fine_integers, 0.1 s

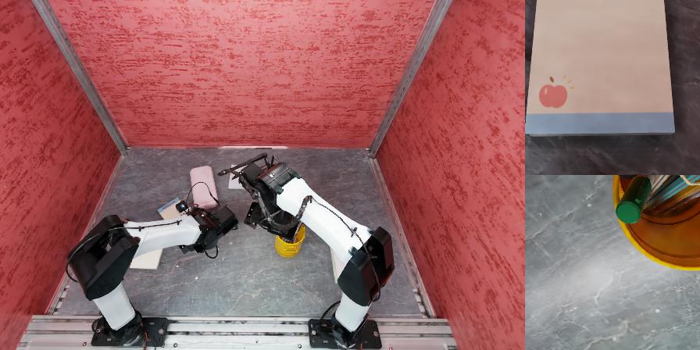R 231 -92 197, 1 0 -100, -36 -93 0, 93. L 297 170 65, 51 45 -73, 67 -75 0, 92. Camera -114 -62 882, 63 0 -78, 1 -100 1
23055,-9223,19694,-30890,5712,-169,9310,29719,16956,6503,-25250,-9631,-9970,9194

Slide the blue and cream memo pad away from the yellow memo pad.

23313,-9540,19693,-31034,5861,-581,9360,29462,17635,7187,-24891,-9590,-10176,9356
